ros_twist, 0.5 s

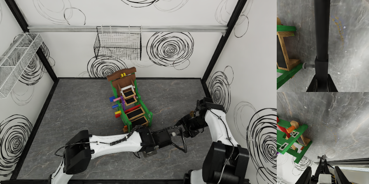R 244 -263 148, 11 57 -81, -80 -43 -41, 38. L 193 -106 85, 39 -4 -92, -87 -34 -36, 16. Camera -125 -53 897, 64 -1 -77, -1 -100 1

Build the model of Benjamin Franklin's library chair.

right_twist: {linear: {x: 0.001, y: -0.001, z: 0.000}, angular: {x: 0.00, y: 0.01, z: 0.00}}
right_gripper: {position: 0.038}
left_twist: {linear: {x: -0.005, y: -0.011, z: -0.003}, angular: {x: -0.02, y: -0.02, z: 0.02}}
left_gripper: {position: 0.000}
